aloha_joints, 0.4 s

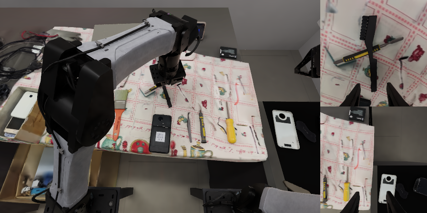R joints -28 88 89 -69 -11 -26, 319 -365 221, 41 1 -91, 0 -100 -1, 41. L joints -34 128 110 -68 -5 -51, 378 -12 63, 9 4 -99, 28 -96 -2, 41. Camera 56 -3 551, 43 2 -90, 2 -100 -1
[-0.599, 2.236, 1.915, -1.194, -0.085, -0.891, 0.43, -0.494, 1.543, 1.545, -1.203, -0.198, -0.461, 0.44]

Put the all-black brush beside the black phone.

[-0.604, 2.270, 1.849, -1.113, -0.101, -0.896, 0.44, -0.494, 1.543, 1.545, -1.203, -0.198, -0.461, 0.44]
